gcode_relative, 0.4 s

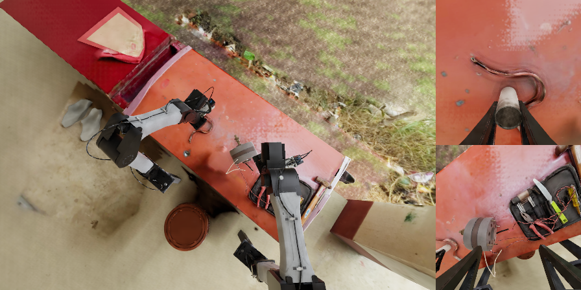R 311 -86 181, 30 -2 -96, -45 -89 -12, 92. L 335 294 43, 29 -2 -96, -18 -98 -3, 33. Camera 124 16 894, 19 15 -97, 63 -78 0

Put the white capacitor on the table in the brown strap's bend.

T1 G91 G1 X2.4 Y12.9 Z-5.4 A0.3 B0.1 C-0.7 S92.2
T2 G91 G1 X0.7 Y0.0 Z-0.9 A0.1 B0.1 C0.0 S0.0
